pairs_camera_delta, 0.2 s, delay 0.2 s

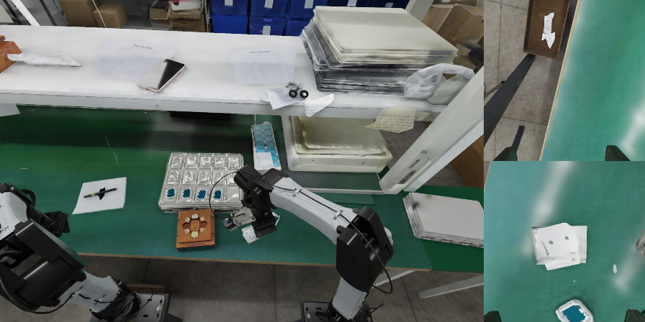R 46 203 772, -9 60 79, -37 -76 53, 84. L -542 240 703, -2 61 79, -19 -78 60, 60. Camera 1466, 2 -62 -79

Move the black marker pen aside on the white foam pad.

R: position x=+23 y=-16 z=-4 rotation rx=-0.5 ry=+4.6 rz=+15.3 grip=+1 | L: position x=-4 y=-52 z=+38 rotation rx=+3.0 ry=-3.7 rz=-1.4 grip=+1
